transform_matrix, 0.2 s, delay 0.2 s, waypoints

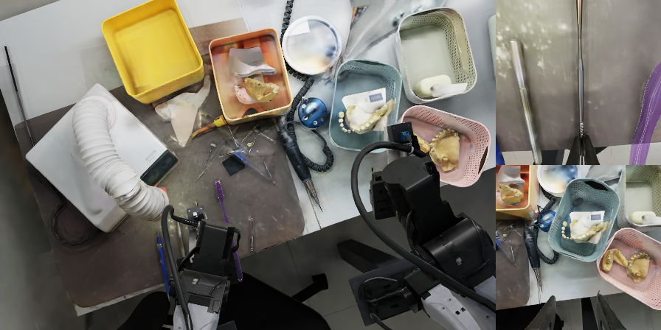R 235 -210 201, 49 -7 -87, -14 -99 0, 36. L 179 130 15, 9 1 -100, -13 -99 -2, 3. Camera 270 16 1163, 5 -2 -100, -34 -94 0
right matrix: 0.858 -0.142 0.494 0.235 -0.122 -0.990 -0.072 -0.210 0.499 0.001 -0.866 0.201; gripper: 0.036
left matrix: 0.987 -0.133 0.094 0.179 -0.134 -0.991 0.005 0.130 0.093 -0.018 -0.996 0.015; gripper: 0.003

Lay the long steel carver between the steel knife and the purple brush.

right matrix: 0.854 -0.135 0.503 0.235 -0.119 -0.991 -0.064 -0.210 0.507 -0.005 -0.862 0.200; gripper: 0.037
left matrix: 0.986 -0.131 0.103 0.179 -0.132 -0.991 0.010 0.131 0.101 -0.024 -0.995 0.014; gripper: 0.000
